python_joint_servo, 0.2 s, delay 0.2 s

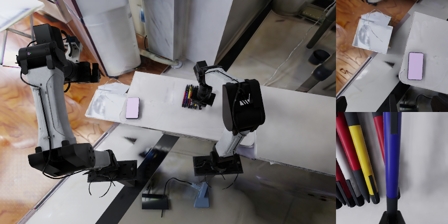R joints 9 97 60 -54 0 34, 280 -187 43, 0 1 -100, -43 -90 0, 9. L joints 12 77 97 -83 7 11, 280 269 304, 47 -2 -88, -1 -100 2, 95. Camera -159 -13 841, 46 -1 -89, -5 -100 -1
right.servo_j([0.157, 1.688, 1.052, -0.937, -0.001, 0.599])
right.gripper.move(0.009)
left.servo_j([0.212, 1.343, 1.696, -1.445, 0.119, 0.184])
left.gripper.move(0.095)

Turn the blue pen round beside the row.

right.servo_j([0.098, 1.694, 1.074, -0.958, -0.007, 0.936])
right.gripper.move(0.003)
